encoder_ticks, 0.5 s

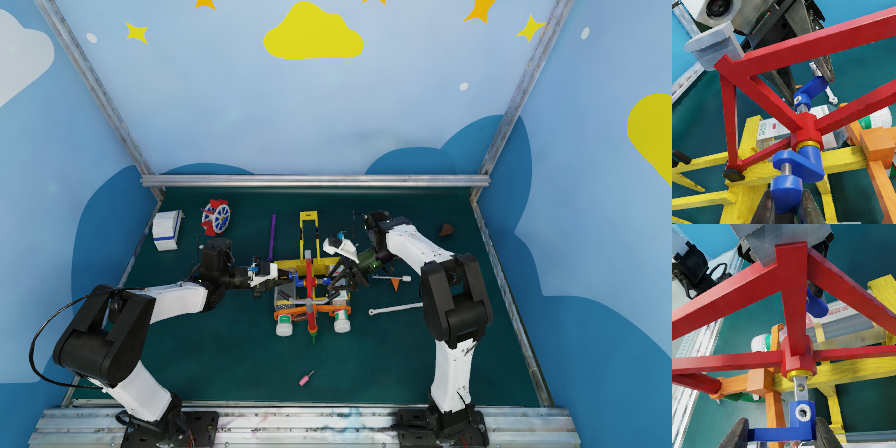R joints 19 112 83 -60 -62 -61, 306 -56 128, -26 84 -48, 90 4 -43, 39. L joints -16 97 42 26 61 47, 322 59 126, 16 -95 -26, -94 -7 -33, 15. Camera -99 -61 871, 63 -1 -78, -1 -100 0
2261,3328,2992,1365,1347,1352,39,1860,3157,2525,2339,2738,2580,15

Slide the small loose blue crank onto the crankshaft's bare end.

2263,3327,2992,1372,1347,1356,28,1860,3157,2525,2339,2738,2580,0
